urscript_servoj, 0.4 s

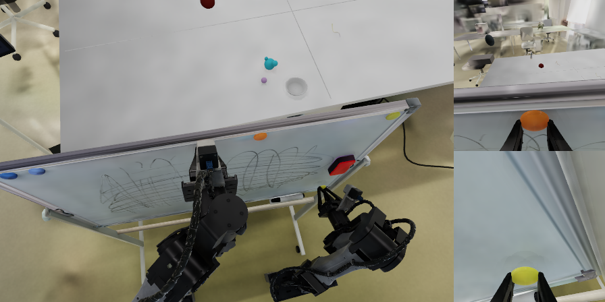R joints -60 110 9 74 -61 11, 257 -385 158, 97 5 -22, -8 -82 -56, 27. L joints -58 85 110 -42 -53 -11, 304 -6 602, 98 -7 -18, -8 -100 -5, 27. Camera 74 5 1142, 38 -9 -92, -23 -97 0
servoj([-1.0544, 1.9228, 0.1620, 1.2831, -1.0603, 0.1906]) # right
rq_move(182) # right
servoj([-1.0114, 1.4825, 1.9129, -0.7321, -0.9235, -0.1905]) # left
rq_move(182) # left

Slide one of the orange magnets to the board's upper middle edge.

servoj([-0.9890, 1.9675, 0.2113, 1.4043, -0.9871, 0.2495]) # right
rq_move(212) # right
servoj([-0.9947, 1.4916, 1.9095, -0.6913, -0.9056, -0.1934]) # left
rq_move(210) # left
